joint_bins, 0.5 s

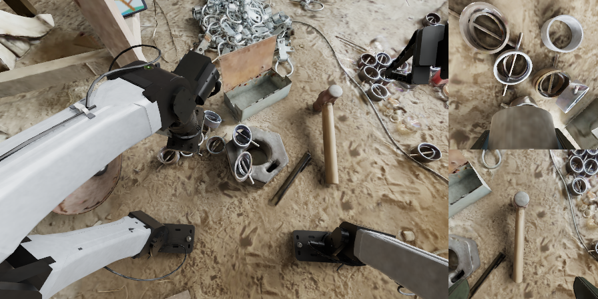R joints -12 77 98 -83 -6 -12, 280 -272 307, 49 1 -87, 2 -100 1, 92. L joints -27 79 60 -62 -11 -110, 248 143 117, 23 11 -97, 97 -10 22, 53. Camera 38 26 542, 38 6 -92, 5 -100 -4

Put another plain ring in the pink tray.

128 128 128 128 128 128 255 141 126 149 104 133 155 33
